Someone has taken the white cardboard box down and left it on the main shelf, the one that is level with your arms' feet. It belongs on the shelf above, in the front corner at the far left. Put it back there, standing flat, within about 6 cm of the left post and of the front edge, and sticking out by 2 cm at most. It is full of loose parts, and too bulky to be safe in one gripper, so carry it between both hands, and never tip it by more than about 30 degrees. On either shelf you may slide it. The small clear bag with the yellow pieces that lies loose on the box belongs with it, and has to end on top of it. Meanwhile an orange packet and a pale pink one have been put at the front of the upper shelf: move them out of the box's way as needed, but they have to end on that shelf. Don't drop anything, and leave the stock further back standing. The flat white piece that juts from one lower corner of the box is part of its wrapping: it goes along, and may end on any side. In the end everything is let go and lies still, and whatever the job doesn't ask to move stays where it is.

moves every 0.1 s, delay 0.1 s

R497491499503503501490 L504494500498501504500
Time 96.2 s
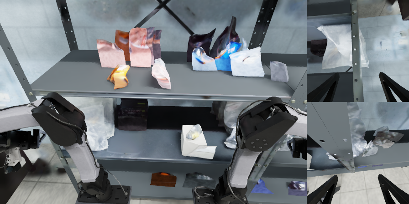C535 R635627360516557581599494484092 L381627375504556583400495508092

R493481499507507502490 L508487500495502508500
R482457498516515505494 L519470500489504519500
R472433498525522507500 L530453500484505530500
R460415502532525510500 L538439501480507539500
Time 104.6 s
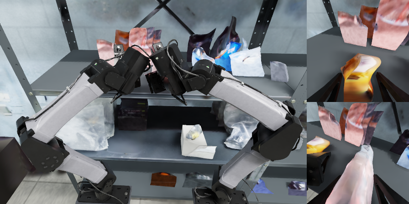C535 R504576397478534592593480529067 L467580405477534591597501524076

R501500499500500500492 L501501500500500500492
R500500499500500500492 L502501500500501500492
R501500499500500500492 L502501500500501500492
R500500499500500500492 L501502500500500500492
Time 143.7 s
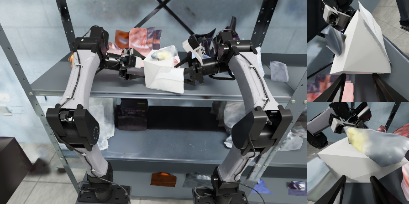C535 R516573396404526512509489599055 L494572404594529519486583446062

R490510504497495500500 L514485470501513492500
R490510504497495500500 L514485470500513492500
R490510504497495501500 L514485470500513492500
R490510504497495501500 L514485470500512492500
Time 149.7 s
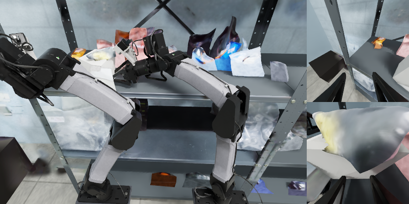C535 R460578403405530511512500599055 L407563377453526584587499549062

hold
hold
R507492498500502501500
R514483496500504502500
R519461493500511505500
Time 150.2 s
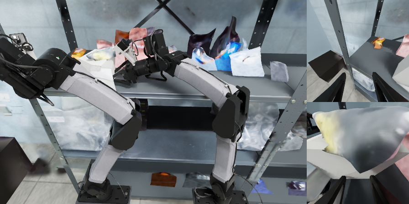C535 R460578404405531511512500599055 L407563377453526584587499549062

R523439490501516508500
R516425490503519510500
R507422488503518511500
R495447494501512508500
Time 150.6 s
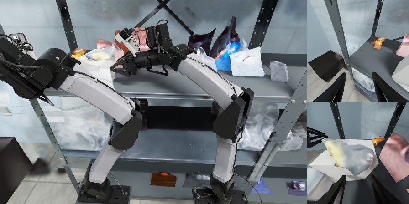C535 R462560402406522527527497596055 L407563377453526584587499549062

R485482507498508502500
R479517519493506495500
R476529520492504492500
R484521510494502494500
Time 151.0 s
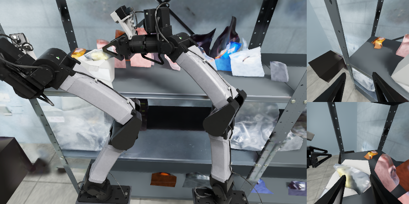C535 R458552405407515532532497595055 L407563377453526584587499549062

R493508502496501497500
R506509495496500496500
R514508491497499497500
R527516484497496496500
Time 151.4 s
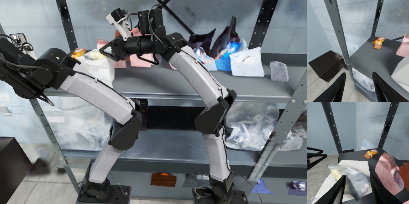C535 R455553407407518533533498594055 L407563377453526584587499549062

R538522477497493495500
R530537476497486494500
R517551478498481492500
R498553484499481492500
